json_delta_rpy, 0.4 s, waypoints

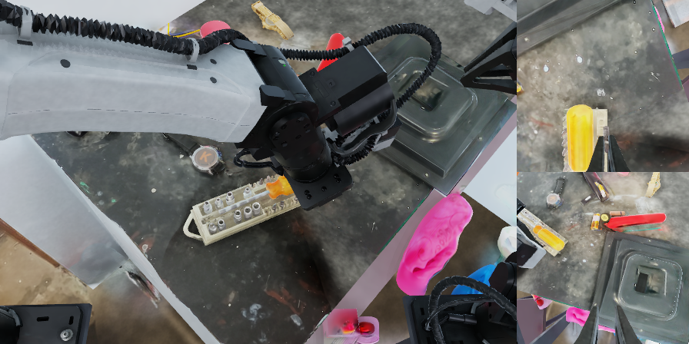R 260 -276 199, 32 55 -77, 86 -51 0, 15. L 184 -100 73, 18 -32 -93, -92 -38 -5, 4. Camera -85 -1 569, 50 -3 -87, -3 -100 2

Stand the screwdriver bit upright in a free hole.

{"right": {"rotation": {"roll": 0.0, "pitch": 0.0, "yaw": 0.1}}, "left": {"position": {"x": 1.2, "y": 7.1, "z": -10.5}, "rotation": {"roll": 2.3, "pitch": 0.5, "yaw": 0.7}, "grip": 0.00}}
